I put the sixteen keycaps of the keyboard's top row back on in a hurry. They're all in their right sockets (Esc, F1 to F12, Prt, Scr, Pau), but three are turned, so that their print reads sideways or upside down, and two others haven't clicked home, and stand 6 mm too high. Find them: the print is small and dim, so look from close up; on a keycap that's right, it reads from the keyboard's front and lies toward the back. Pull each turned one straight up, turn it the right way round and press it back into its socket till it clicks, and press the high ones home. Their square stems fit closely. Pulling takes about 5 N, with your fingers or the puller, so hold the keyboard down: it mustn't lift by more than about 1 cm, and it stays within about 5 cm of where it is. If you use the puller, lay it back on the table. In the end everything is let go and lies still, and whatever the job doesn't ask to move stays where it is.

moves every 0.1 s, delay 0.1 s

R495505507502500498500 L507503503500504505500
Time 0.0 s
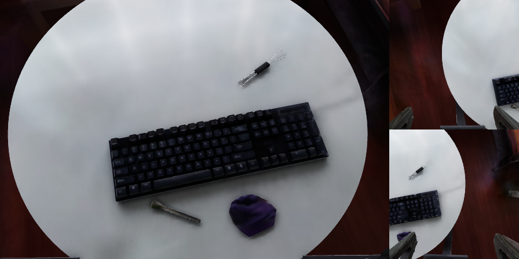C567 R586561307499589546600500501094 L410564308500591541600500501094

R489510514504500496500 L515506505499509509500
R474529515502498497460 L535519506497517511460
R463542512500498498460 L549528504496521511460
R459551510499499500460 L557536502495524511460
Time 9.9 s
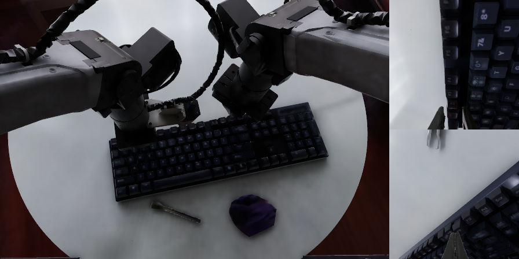C567 R519626317489599505579512440002 L475627304498600507519507402023

R502513494497500497500 L497511501498500502500
R502513493497499497500 L498512502
R503513493496499497500 L498511501
R504515491496499497500 L497510501
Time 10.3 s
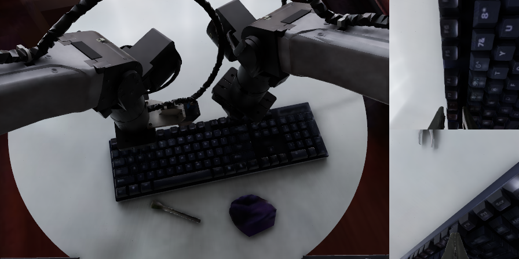C567 R519628317490599504579510440002 L475628304498600507519507402023

R505517490495499496500 L497510500498500502500
R505519488494499495500 L497510500497500502500
R506519488494499495500 L497510499497500502500
R506518489495499496500 L497508499498499502500
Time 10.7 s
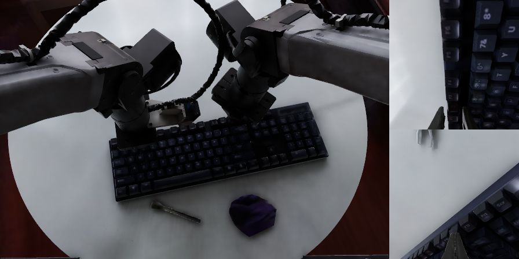C567 R519628317490599503579510440002 L475629305497600506519507402023

R506516489495499496500 L498504500
R505514489496499496500
R505514489496499496500
R505514489496499496500
R505514489496499496500
R505514489496499496500
R505513490496500497500
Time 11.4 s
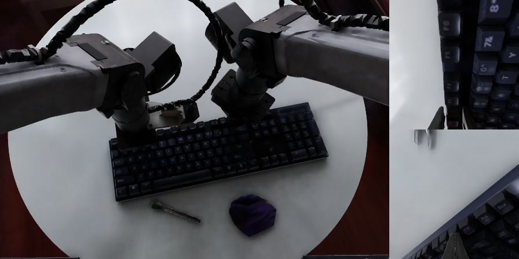C567 R519629316491600503579509440002 L474630305496600505519505402023

R505513490495500497500
R505513489495500497500
R507516488494500496500 L500501499500500500494
R507519487494500496500 L500501499500500500494
R509522485493500495500 L500501500500500500488
R510524484492500494500 L501500500500500500490
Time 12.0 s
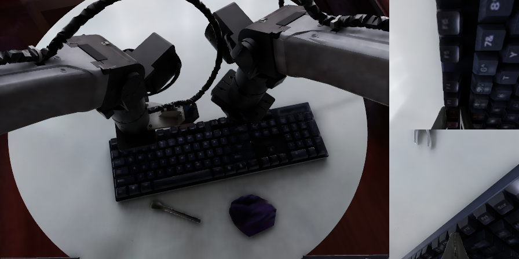C567 R519629316491600503580509440002 L474630305496600505519506402016

R510524484492500494500 L501499500500500500492
R510524484492500494500 L501499500500500500495
R510524484492500494500 L501499500500500500495
R510524484492500494500 L501499501500500500504
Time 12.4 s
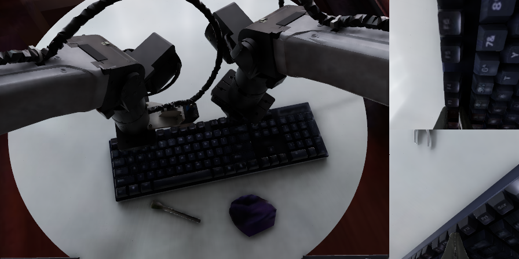C567 R519629316491600503580509440002 L474630305496600505519506402015

R510524484492500494500
R510524484492500494500
R510524484492500494500
R510524484492500494500
R510524484492500494500 L501495500
R510524484492500494500 L501490499
R510524484492500494500 L500485499
R510524484492500494500 L501480499
